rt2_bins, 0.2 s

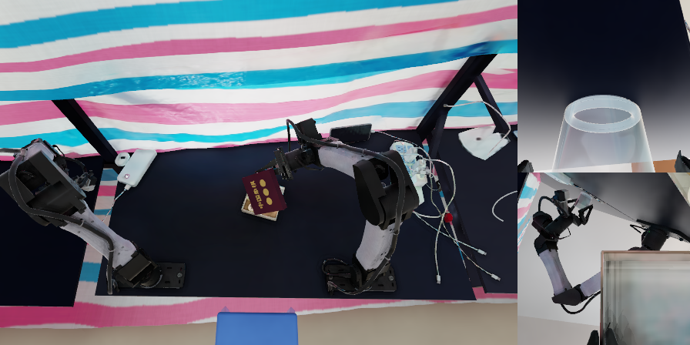R 278 -10 137, -29 94 -20, -82 -35 -45, 3. L 182 610 38, -43 24 -87, -50 -87 0, 91. Camera -119 -19 898, 46 1 -89, 1 -100 -1

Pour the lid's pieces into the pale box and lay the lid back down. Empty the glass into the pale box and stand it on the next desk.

0 119 135 145 105 102 132 253 129 128 134 128 128 128 0
